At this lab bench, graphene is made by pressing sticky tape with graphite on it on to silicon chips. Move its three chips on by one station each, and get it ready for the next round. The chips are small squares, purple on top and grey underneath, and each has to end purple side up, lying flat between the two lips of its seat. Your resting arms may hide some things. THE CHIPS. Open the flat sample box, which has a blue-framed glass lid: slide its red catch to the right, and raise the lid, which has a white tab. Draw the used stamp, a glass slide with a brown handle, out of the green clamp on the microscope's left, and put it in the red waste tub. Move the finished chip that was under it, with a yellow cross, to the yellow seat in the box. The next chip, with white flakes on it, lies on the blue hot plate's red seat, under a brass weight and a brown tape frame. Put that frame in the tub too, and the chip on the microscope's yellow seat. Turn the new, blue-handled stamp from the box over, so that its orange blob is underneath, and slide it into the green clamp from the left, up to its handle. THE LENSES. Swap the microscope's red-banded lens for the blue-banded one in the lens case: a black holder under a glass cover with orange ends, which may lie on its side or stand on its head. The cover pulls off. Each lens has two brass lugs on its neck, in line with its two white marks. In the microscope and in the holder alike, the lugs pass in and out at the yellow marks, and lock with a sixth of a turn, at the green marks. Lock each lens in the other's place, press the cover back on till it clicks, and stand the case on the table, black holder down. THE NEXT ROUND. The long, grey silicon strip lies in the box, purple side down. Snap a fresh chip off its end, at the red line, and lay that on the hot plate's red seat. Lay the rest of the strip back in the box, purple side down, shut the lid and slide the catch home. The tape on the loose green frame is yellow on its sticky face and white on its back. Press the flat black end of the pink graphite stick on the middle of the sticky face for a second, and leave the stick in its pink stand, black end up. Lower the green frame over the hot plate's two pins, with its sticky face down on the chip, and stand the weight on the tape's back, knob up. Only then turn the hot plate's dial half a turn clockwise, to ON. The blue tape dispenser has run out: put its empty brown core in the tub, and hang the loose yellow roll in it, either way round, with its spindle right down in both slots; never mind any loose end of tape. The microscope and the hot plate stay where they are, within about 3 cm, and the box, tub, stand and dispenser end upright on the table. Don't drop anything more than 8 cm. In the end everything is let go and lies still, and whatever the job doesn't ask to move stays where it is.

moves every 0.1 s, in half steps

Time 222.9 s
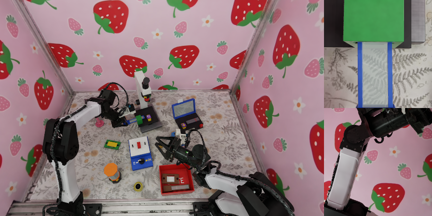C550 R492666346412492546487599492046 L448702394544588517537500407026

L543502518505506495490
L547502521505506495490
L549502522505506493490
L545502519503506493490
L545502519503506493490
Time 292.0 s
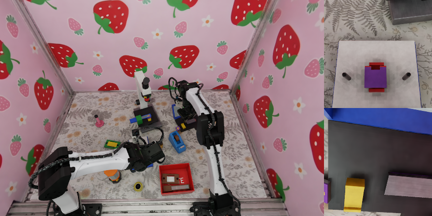C550 R535706401509600499582494557040 L470695351485571569598500522042

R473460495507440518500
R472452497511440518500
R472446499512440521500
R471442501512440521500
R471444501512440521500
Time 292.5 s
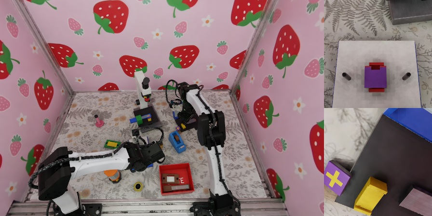C550 R533707400502600499559500581040 L470695351485571569598500522042

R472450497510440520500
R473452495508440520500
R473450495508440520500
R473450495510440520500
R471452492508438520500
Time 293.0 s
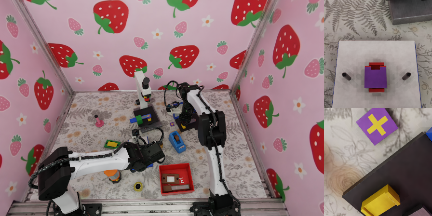C550 R531708399495600497528504596040 L470695351485571569598500522042

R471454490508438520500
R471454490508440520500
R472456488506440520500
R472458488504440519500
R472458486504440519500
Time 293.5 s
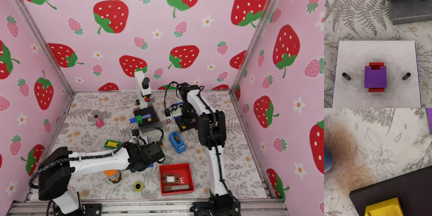C550 R528708399490599495493504600040 L470695351485571569598500522042

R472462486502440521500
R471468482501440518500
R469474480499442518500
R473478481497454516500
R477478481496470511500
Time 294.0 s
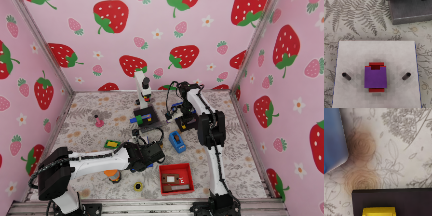C550 R526707398485599493463501593040 L470695351485571569598500522042

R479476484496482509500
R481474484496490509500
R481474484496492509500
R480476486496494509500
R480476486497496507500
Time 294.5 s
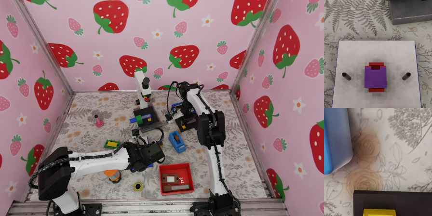C550 R526707398485599492458501591040 L470695351485571569598500522042

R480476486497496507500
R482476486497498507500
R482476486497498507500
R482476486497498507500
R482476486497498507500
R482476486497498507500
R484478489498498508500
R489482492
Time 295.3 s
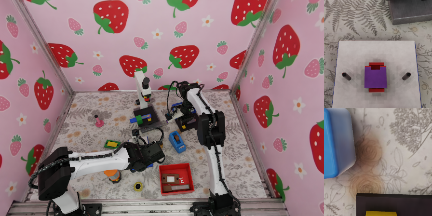C550 R525705397483598490458502591040 L470695351485571569598500522042

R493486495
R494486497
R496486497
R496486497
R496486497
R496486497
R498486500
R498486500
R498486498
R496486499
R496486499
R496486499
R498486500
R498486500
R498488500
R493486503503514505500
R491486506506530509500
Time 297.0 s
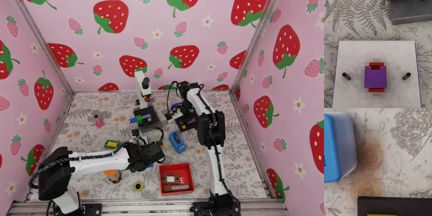C550 R524706396481598489460502592040 L470695351485571569598500522042

R486488508508544512500
R483482513511552514500
R475474524517556516500
R470470529519558516500
R470474529519558518500
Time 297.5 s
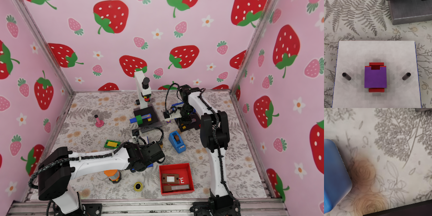C550 R522707395474597496489501599040 L470695351485571569598500522042

R474476532519560518500
R474476532519560518500
R471474533519560518500
R469470535521558520500
R469470535521558520500
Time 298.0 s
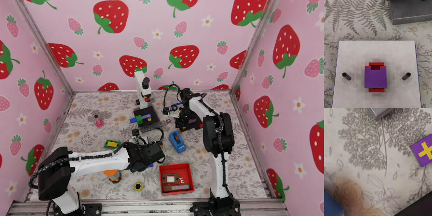C550 R520708396470595509523498597040 L470695351485571569598500522042

R469470533521560520500
R471468535521560518500
R473468536521560518500
R476468540523560517500
R480468539523562517500
